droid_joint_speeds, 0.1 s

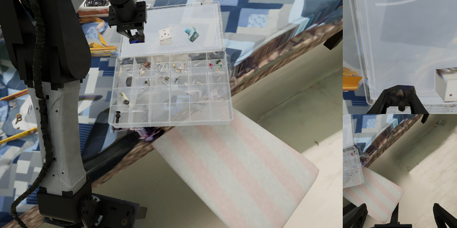R joints -12 77 98 -83 -6 -10, 278 -273 325, 47 0 -88, -1 -100 -1, 93. L joints 2 140 124 -69 0 -12, 495 247 60, 9 0 -100, 24 -97 3, 33. Camera 54 -6 559, 37 17 -91, 20 -97 -10

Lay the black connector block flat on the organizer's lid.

[0.00, 0.00, 0.00, 0.00, 0.00, 0.00, 0.00, 0.00, -0.03, -0.05, 0.04, 0.00, 0.01, 0.69]
